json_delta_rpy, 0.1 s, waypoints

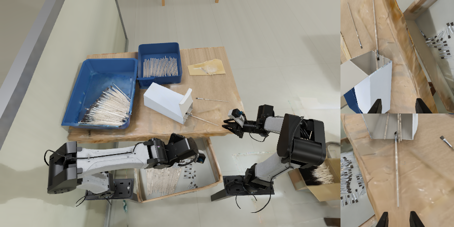R 284 -247 42, 38 78 -50, 89 -45 -2, 26. L 164 -14 137, 59 -30 -75, -67 33 -66, 39. Camera -102 25 861, 49 0 -87, -3 -100 -2

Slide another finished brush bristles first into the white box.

{"right": {"position": {"x": -0.6, "y": 4.4, "z": 11.0}, "rotation": {"roll": 2.7, "pitch": -2.0, "yaw": 0.8}}, "left": {"position": {"x": -0.8, "y": -0.4, "z": -0.4}, "rotation": {"roll": 0.3, "pitch": 0.4, "yaw": -0.1}, "grip": 0.42}}
